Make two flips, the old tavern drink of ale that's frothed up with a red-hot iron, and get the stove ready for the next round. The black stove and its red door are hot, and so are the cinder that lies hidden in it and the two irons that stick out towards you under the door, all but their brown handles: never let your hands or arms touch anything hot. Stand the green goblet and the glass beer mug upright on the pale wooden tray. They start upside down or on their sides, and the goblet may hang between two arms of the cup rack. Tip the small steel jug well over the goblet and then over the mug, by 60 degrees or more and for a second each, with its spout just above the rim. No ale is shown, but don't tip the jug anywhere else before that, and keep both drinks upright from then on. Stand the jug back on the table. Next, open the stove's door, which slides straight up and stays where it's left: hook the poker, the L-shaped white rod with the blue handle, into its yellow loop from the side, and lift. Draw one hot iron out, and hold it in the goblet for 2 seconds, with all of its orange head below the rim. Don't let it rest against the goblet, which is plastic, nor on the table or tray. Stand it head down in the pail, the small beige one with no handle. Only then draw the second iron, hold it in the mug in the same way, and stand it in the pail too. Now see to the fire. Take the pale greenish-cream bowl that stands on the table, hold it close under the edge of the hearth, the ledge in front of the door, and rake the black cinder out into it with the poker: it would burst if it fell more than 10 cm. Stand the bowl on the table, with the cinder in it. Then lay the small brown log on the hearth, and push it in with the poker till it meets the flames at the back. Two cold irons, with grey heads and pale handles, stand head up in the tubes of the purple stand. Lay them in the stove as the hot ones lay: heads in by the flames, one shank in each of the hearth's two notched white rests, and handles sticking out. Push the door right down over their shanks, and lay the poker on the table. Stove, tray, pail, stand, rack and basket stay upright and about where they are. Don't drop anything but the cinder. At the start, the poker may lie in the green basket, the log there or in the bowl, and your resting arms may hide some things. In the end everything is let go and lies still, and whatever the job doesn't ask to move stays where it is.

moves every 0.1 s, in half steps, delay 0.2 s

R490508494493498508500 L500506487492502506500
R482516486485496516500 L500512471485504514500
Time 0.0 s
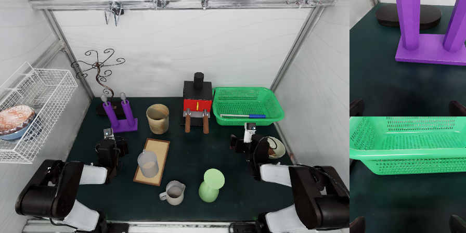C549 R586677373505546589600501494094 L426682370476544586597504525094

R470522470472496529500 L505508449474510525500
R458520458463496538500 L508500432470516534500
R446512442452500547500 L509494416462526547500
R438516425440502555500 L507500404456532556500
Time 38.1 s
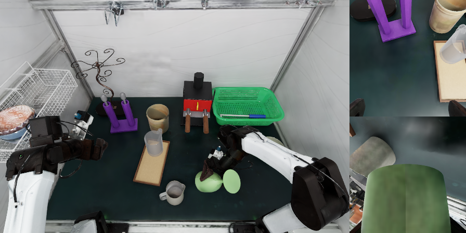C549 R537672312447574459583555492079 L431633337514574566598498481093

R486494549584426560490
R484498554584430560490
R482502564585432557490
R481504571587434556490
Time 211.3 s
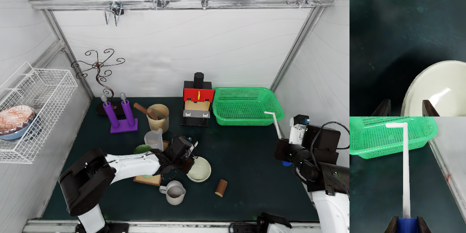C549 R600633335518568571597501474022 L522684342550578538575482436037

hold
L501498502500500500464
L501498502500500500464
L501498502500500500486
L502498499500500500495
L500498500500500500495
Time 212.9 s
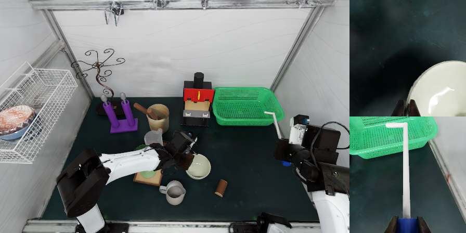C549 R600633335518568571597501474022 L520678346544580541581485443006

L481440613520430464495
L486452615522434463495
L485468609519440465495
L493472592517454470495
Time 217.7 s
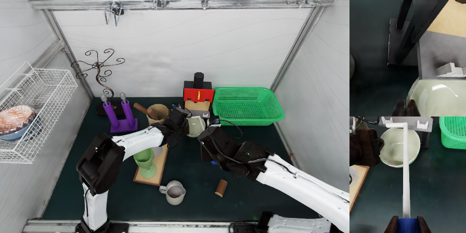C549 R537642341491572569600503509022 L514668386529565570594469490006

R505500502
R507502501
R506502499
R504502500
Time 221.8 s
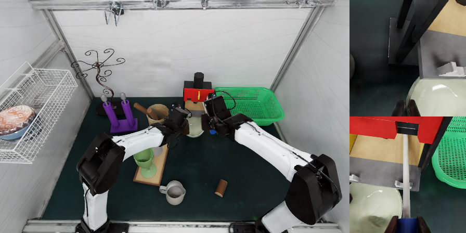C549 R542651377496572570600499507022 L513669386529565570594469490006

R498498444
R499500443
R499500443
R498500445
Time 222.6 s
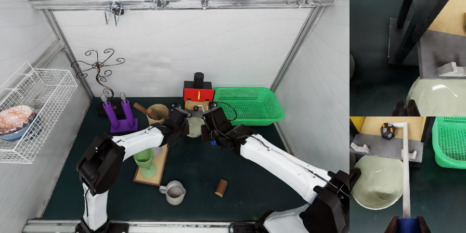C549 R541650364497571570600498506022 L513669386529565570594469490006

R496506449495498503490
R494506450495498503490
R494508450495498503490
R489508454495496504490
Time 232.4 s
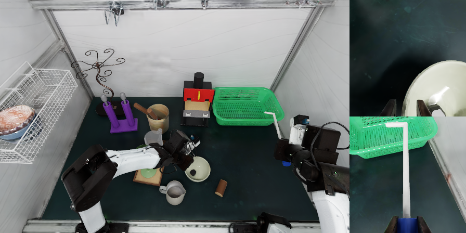C549 R601633335518568571597501474022 L522685343554580527564482425024

L505392506508494498500
L505384506513488498500
L504414480516480506532
L506440457519474511532
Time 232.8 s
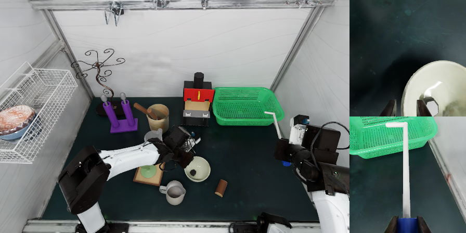C549 R601633335518568571597501474022 L522674343553580529565484426024

L525458426527470509516
L538462413535464503500
L543476400539460497500
L544488397541458489500
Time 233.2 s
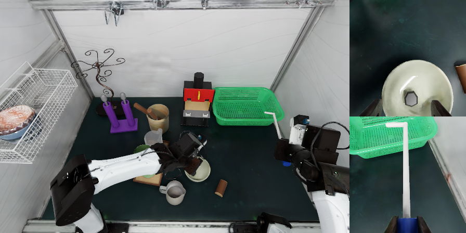C549 R601633334518568571597501474022 L529668330545579541571496430056

L547506404538456477500
L553526411535456470500
L553548430527458467500
L554554446521462466500
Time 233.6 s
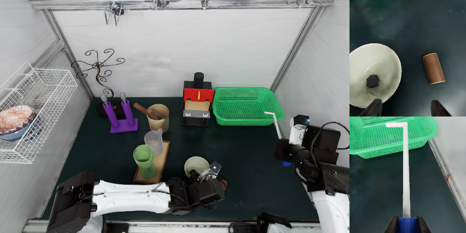C549 R601633334518568571597501474022 L538671307543569558578503438056

L547548478516470468500
L545540501514476473500
L533522518510482480500
L524510517507490486500
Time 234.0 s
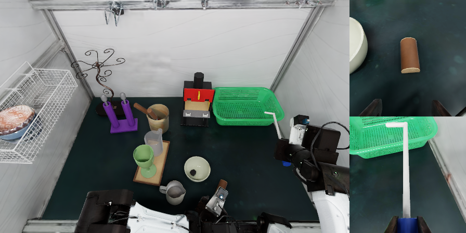C549 R601633334518568571597501474022 L545684298542561567585501447056

L518494514504494489500
L515488513505494491500
L509490514505494496500
L506490513505494496500
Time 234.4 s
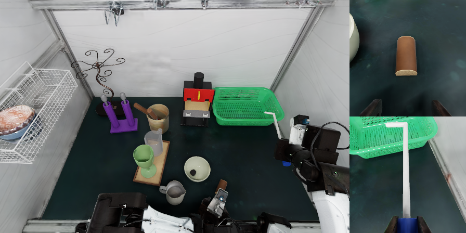C549 R601633334518568571597501474022 L547686298543559569586498449056

L506490513505494497500
L506490513505496497500
L505492511505496497500
L502496508
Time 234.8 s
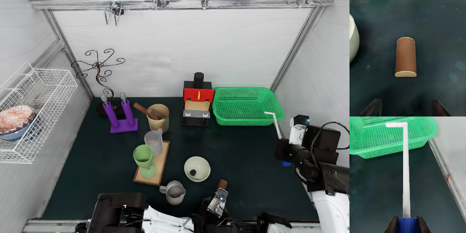C549 R601633334518568571597501474022 L548686299542558570586497450056

L502498504
hold
hold
hold
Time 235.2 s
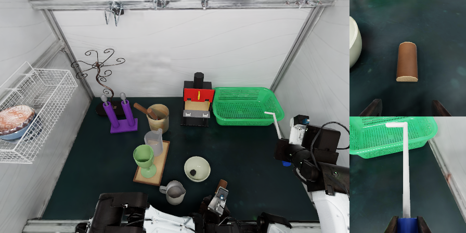C549 R601633334518568571597501474022 L548685300542557571587498451056

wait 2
L513506509497504499500
L526510518498506496500
L532524536
L533536546497504499500
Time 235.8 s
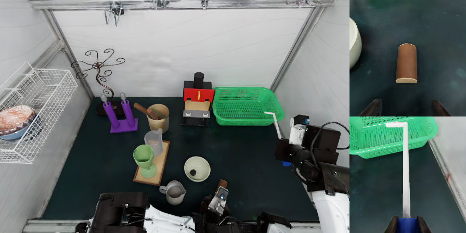C549 R601633334518568571597501474022 L549685302542556572587497451056

L529534537
L527526525496506500500
L519518511496506500500
L513516505498504501500
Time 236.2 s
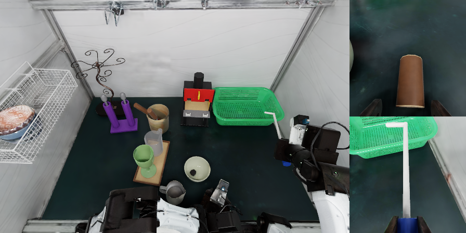C549 R601633334518568571597501474022 L552691310540556573588498453056

L507514501
L505510497
L505504497
L505502497
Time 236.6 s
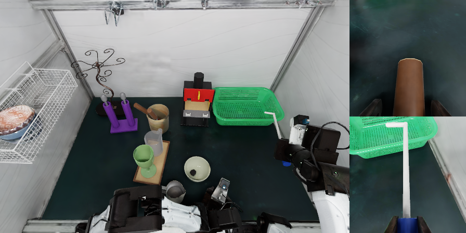C549 R601633334518568571597501474022 L553693311540556573588498453056

L505502496
L503504496
L503504496
L503504496
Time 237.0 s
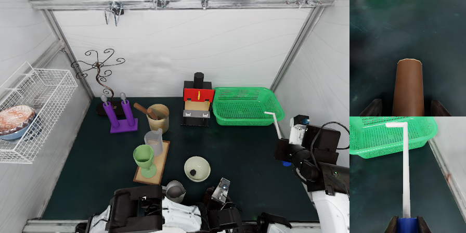C549 R601633334518568571597501474022 L553692311540556573588498452056

L501504497
hold
hold
hold
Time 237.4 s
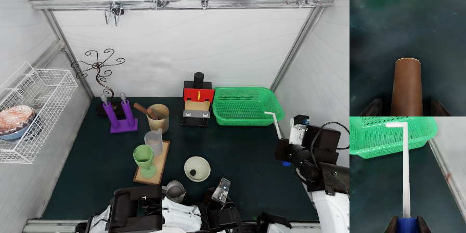C549 R601633334518568571597501474022 L553693311541556572587498451056

hold
L498502501500500500460
L498502501500500500460
L498502501500500500464
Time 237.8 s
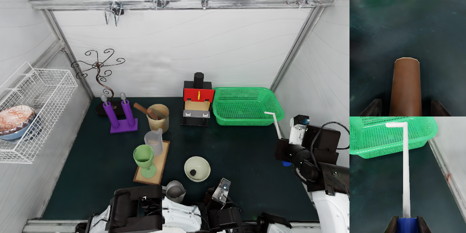C549 R601633334518568571597501474022 L554693311542556571587497451037

L497502499498500501468
L497502499498500501468
L497502499500500500468
L496490500499500503490
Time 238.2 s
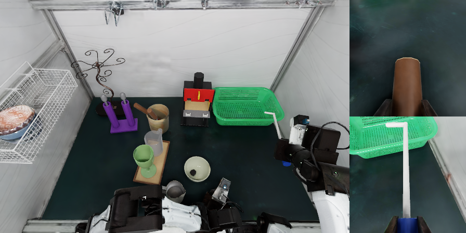C549 R601633334518568571597501474022 L554693311542556571587497451033

L493476499498500505490
L492450502
L488426503
L485390520501492497490
L487358537504486489490
L475342574507478488490
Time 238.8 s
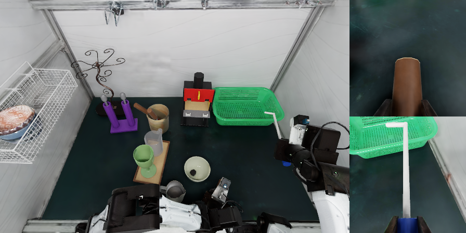C549 R601633334518568571597501474022 L552689311539559571587501451033

L455340601510472489490
L431358626514464493490
L420374635515462499490
L417392637517462503490
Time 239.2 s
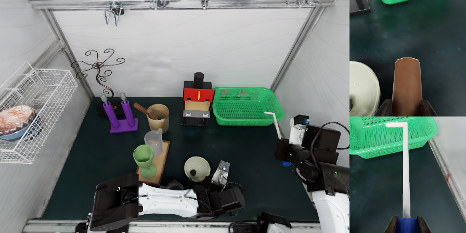C549 R601633334518568571597501474022 L548669326533555576593495463033

L418402639516464506490
L429408634514470502490
L441410628514474498490
L459426610514482496490
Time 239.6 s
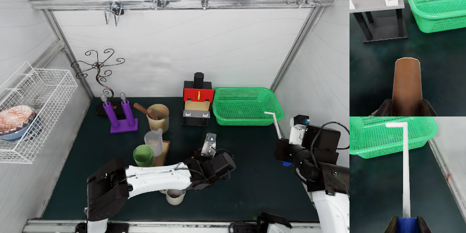C549 R601633334518568571597501474022 L536658351516552584598498482033

L472448595510488498490
L486474564507492501490
L496488542503494501490
L503488516
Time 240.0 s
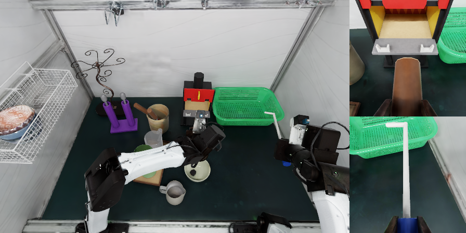C549 R601633334518568571597501474022 L529650369508547588600497493033

L507482506
L505480502
L503482501
L503482501
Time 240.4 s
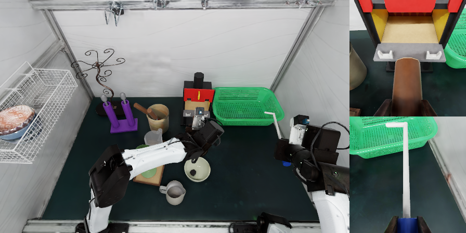C549 R601633334518568571597501474022 L529651371507547588600498494033

L503482501
L503484501
L503486501
L500492500
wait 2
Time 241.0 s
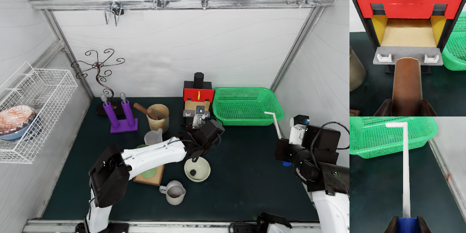C549 R601633334518568571597501474022 L529649371507547588600497494033

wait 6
L504496514502502499490
L508496527502504499490
L510500544
L511512555
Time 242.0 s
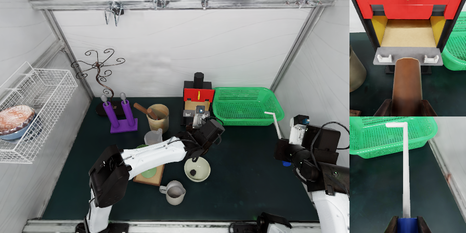C549 R601633334518568571597501474022 L529648372507546588600498493033

L511526561
L513532560498502501490
L515530559
L514526558501502497490
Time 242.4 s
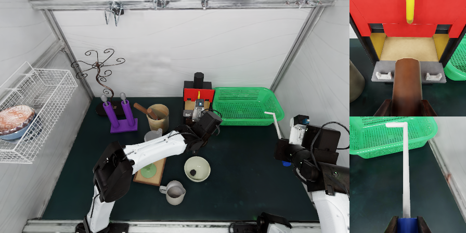C549 R601633334518568571597501474022 L529648381507546589600497494033

L510532535502502499490
L504540518500500500490
L507534506
L505534502
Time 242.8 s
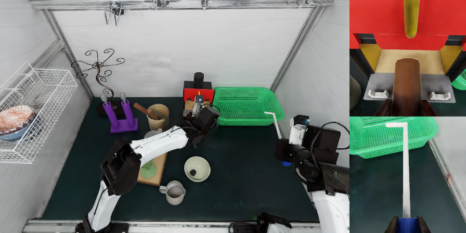C549 R601633334518568571597501474022 L530650388506545589600497495033

L504536500
L504536500
L503538501496502502514
L503538501496502502511
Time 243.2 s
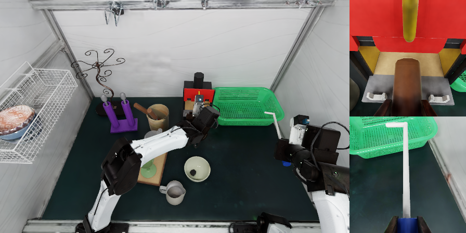C549 R601633334518568571597501474022 L530649388506544590600496495033

L502532499496502502510
L502522499
L502508499
hold
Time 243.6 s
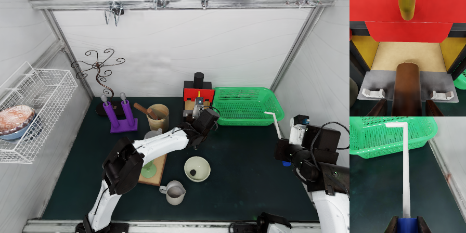C549 R601633334518568571597501474022 L530654388506545589600498494044

hold
hold
hold
hold
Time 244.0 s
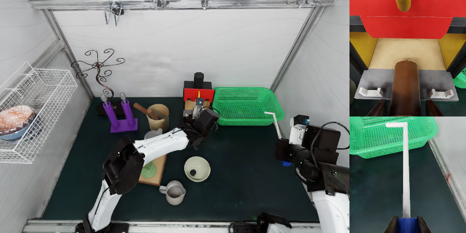C549 R601633334518568571597501474022 L531654388507545589600497494044

L494498487499496503500
L488494475497494504500
R495504498496504502490 L485482450497494504500
R490508494493506503490 L481464432499494503500
R464512490488504503490 L484436419504496500511
R445516491485502505490 L485410423510496498511
R421520491481498507490 L463392449518494496506
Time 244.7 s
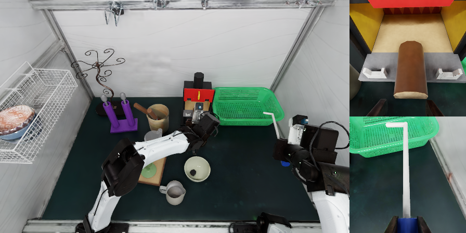C549 R598634334517570570597501475022 L529657380505549587600502494048

R414522492480498505490 L438392472524490500500
R407522491482500504490 L404390488529486501500
R404522490484502503490 L382380503534482502500
R399520493489508501490 L359374512539478497500
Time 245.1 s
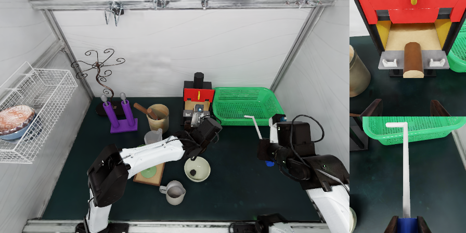C549 R580636335506576564599503487022 L524646372504543590600502494054

R395520494493512499490 L353368517543476493500
R379516498500514500490 L355378516541478485500
R369512505507516501490 L364388516542482480500
R375510508512518501490 L363404519541482469500
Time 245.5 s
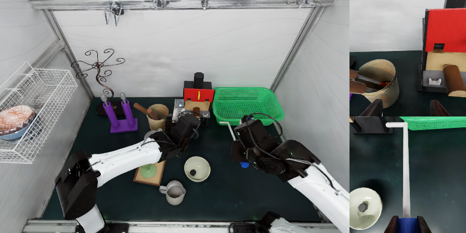C549 R557640334501582558600503495022 L501633375495529596600502505054

R388510511515518499490 L364416521541482461500
R419506521517516499490 L364432522539482461500
R438502527518512496490 L367444523538484464500
R474500528513510494490 L368468525534488477500
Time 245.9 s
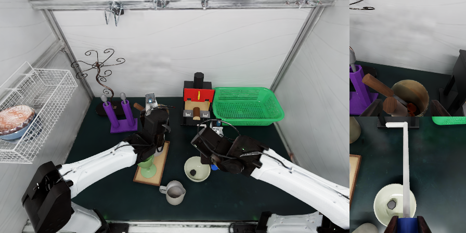C549 R534644334500581559600503495022 L476625379484515598598488518054

R494498525508510494490 L368484530529488491500
R510498515506508493490 L371498531523490507500
R514498511506508493490 L375504531519490517500
R514498507506506493490 L388514531513492523500
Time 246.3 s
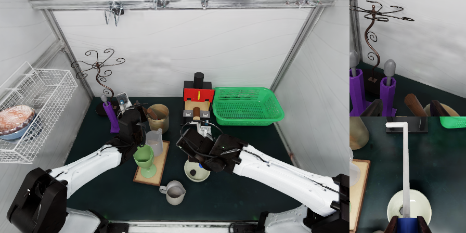C549 R528645337501579561600504493022 L450628384471507596594481529054

R514500507506506493490 L402524531508494525500
R514500507506506493490 L425518524505498524500
R514500507506506493490 L441508519506498522500
R513500505504506494490 L462496514507500514500
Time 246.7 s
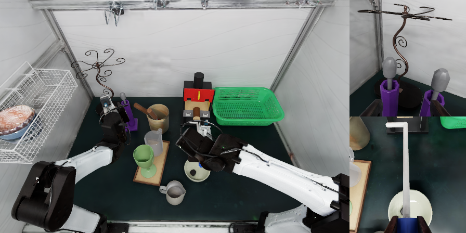C549 R529644337501579561600504493022 L429637389462504592592492538054

R511502504501504493490 L477490509506500508500
R509504500499502494490 L493484503504502505500
R506502499 L499484503505502502500
L503484501505502502500
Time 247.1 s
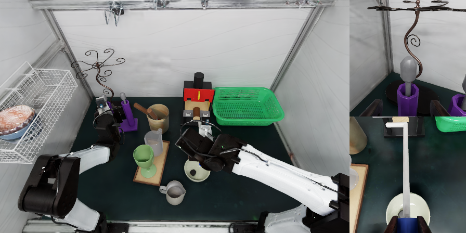C549 R530644338505578563600501491022 L423639391460502592592497540054

L503484501
L503486501
L503488501
L503490501
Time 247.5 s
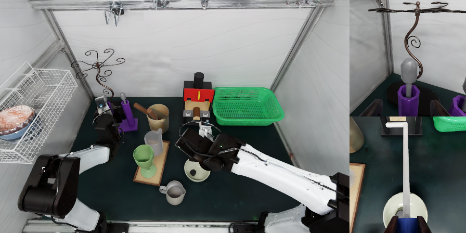C549 R530644338506578562600500491022 L423639391460501592592497540054

L501492502
L501494502
L500496500
hold
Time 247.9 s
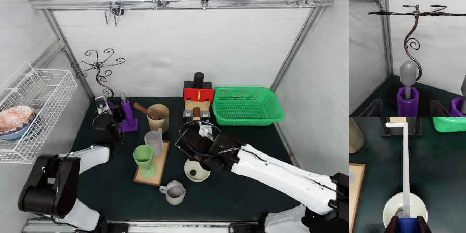C549 R530644338506578562600500490022 L423638391461500592592497539054

hold
R498498505
R496496511501498502490
R494496512
R493498512
R491498513
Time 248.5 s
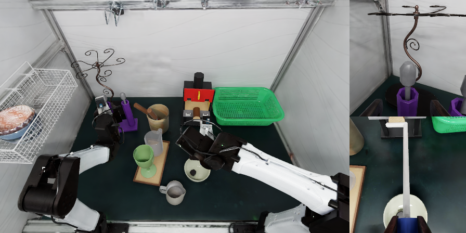C549 R531643339506578563599501489022 L423638391461499592592497539054

R493498517
R494498516
R492500515
R488502517
